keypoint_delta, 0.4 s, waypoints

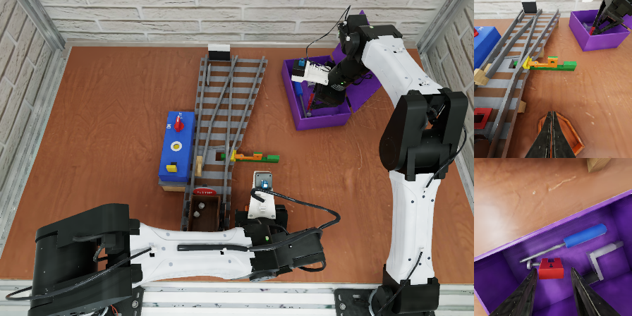R 218 677 517, -33 93 13, 25 -4 97, 50. L 48 647 215, -1 58 81, 100 1 0, 0. Camera 716, 0 90 44, 100 0 0

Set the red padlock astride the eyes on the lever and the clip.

R498507500497497497495499497 L500500500499500500499499500
